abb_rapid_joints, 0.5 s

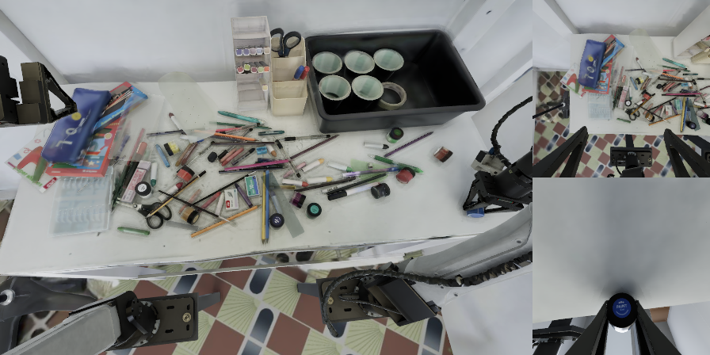R joints -57 119 83 -65 9 -37, 159 -526 19, -23 8 -97, -33 -94 0, 32. L joints 13 78 98 -83 7 11, 280 271 305, 47 -2 -88, 0 -100 2, 93. Camera 47 -2 564, 39 -7 -92, -10 -99 3
T_ROB_R: MoveAbsJ [-57.1,119.0,83.0,-65.2,8.8,-37.1], vmax, fine, tool0;
T_ROB_R: g_MoveTo 32.3;
T_ROB_L: MoveAbsJ [12.6,77.6,98.1,-83.3,7.1,10.7], vmax, fine, tool0;
T_ROB_L: g_MoveTo 93.2;

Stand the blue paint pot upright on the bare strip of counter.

T_ROB_R: MoveAbsJ [-57.4,118.5,90.4,-74.6,6.9,-37.9], vmax, fine, tool0;
T_ROB_R: g_MoveTo 25.7;
